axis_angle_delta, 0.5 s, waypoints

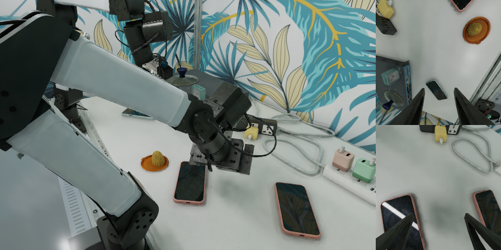R 274 -257 69, 57 23 -79, 53 -84 14, 93. L 231 43 176, 24 -4 -97, -96 -14 -24, 53. Camera -59 -598 432, 48 74 -48, 84 -54 0

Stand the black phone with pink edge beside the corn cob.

right position: -3.9 1.3 0.0; rotation: -0.21 0.72 0.66 12.3
left position: 2.3 2.1 3.0; rotation: -0.06 -0.54 -0.84 27.9; gripper: 5.0
